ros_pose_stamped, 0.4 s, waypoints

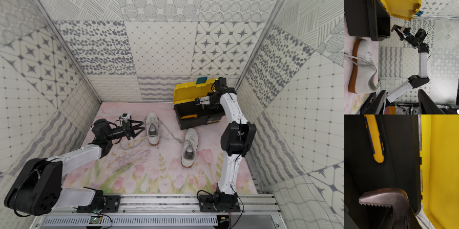R 552 -311 192, 53 13 -84, 84 5 54, 18. L 328 101 242, 35 -94 -2, 4 -1 100, 47. Camera -43 -61 800, 63 -1 -78, 0 -100 1
right_pose: {position: {x: 0.5524, y: -0.3108, z: 0.1918}, orientation: {x: 0.648, y: 0.707, z: 0.237, w: 0.157}}
right_gripper: {position: 0.0179}
left_pose: {position: {x: 0.3279, y: 0.1009, z: 0.2417}, orientation: {x: 0.701, y: 0.141, z: 0.113, w: 0.690}}
left_gripper: {position: 0.0474}

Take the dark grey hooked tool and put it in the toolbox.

right_pose: {position: {x: 0.5758, y: -0.3130, z: 0.1839}, orientation: {x: 0.617, y: 0.723, z: 0.233, w: 0.206}}
right_gripper: {position: 0.0000}
left_pose: {position: {x: 0.3277, y: 0.1009, z: 0.2417}, orientation: {x: 0.701, y: 0.140, z: 0.112, w: 0.690}}
left_gripper: {position: 0.0480}
